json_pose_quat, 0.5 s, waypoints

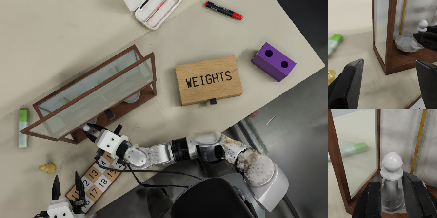R 348 147 90, 88 46 -11, 46 -89 1, 16. L 260 250 131, 91 -34 -21, -35 -94 1, 45. Camera 151 26 952, 15 -10 -98, -54 -84 0
{"right": {"position": [0.348, 0.147, 0.090], "rotation": [0.152, -0.724, -0.182, -0.648], "gripper": 0.016}, "left": {"position": [0.260, 0.250, 0.131], "rotation": [0.115, 0.767, -0.136, 0.616], "gripper": 0.045}}

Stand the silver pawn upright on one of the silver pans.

{"right": {"position": [0.382, 0.145, 0.082], "rotation": [0.149, -0.726, -0.177, -0.648], "gripper": 0.009}, "left": {"gripper": 0.046}}
